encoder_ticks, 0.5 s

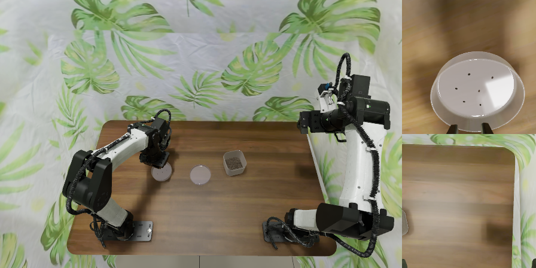R joints -12 78 98 -83 -7 -12, 282 -351 307, 47 2 -88, 3 -100 -1, 94. L joints -23 93 60 -58 0 -2, 247 206 62, -1 0 -100, -34 -94 0, 18. Camera -143 8 919, 54 2 -84, 1 -100 -2
1907,2933,3165,1105,1968,1911,94,1790,3101,2734,1385,2050,2020,18

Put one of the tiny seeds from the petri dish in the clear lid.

1907,2933,3165,1105,1968,1911,94,1770,3122,2698,1441,2048,2001,17
